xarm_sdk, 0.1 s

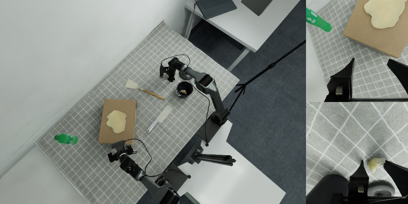R 464 -324 17, 0 0 -100, 68 -73 0, 58. L 343 326 154, 46 4 -89, -42 -87 -26, 91. Camera 184 188 1273, 18 -20 -96, -74 -67 0
right.set_servo_cartesian([464.1, -324.4, 16.8, -179.9, -0.2, 42.7])
right.set_gripper_position(490)
left.set_servo_cartesian([343.5, 325.7, 153.8, -163.7, -22.7, -32.4])
left.set_gripper_position(773)

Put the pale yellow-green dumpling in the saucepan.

right.set_gripper_position(416)
left.set_servo_cartesian([343.5, 325.7, 153.6, -163.7, -22.7, -32.3])
left.set_gripper_position(786)
